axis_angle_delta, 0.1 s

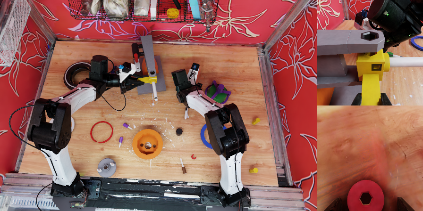R 505 -168 14, 66 -26 -71, -35 -94 2, 65. L 448 64 128, 19 -94 -27, -98 -20 0, 20. Camera 24 -38 890, 38 2 -93, 5 -100 -1

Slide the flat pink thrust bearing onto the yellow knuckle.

right position: 0.5 0.2 0.1; rotation: 0.51 -0.31 0.80 1.7; gripper: 6.4
left position: 0.0 0.0 0.0; rotation: -0.22 0.96 -0.19 0.1; gripper: 0.0
